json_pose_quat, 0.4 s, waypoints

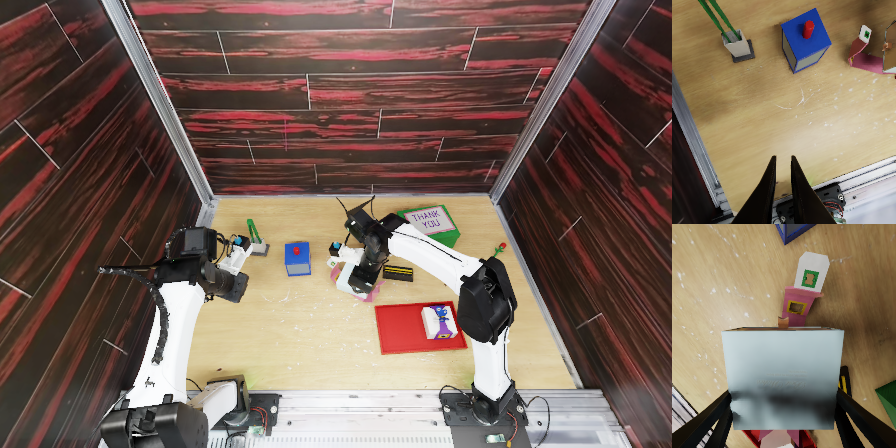R 314 -17 109, 5 18 -98, 91 -41 -2, 91. L 245 301 191, 38 -15 -91, -36 -93 1, 18. Camera -123 50 883, 64 1 -77, 0 -100 -1
{"right": {"position": [0.314, -0.017, 0.109], "rotation": [0.062, -0.835, -0.542, -0.073], "gripper": 0.091}, "left": {"position": [0.245, 0.301, 0.191], "rotation": [0.041, 0.961, -0.177, 0.207], "gripper": 0.018}}

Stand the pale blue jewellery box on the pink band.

{"right": {"position": [0.318, -0.011, 0.062], "rotation": [0.075, -0.832, -0.541, -0.096], "gripper": 0.088}, "left": {"position": [0.245, 0.302, 0.191]}}
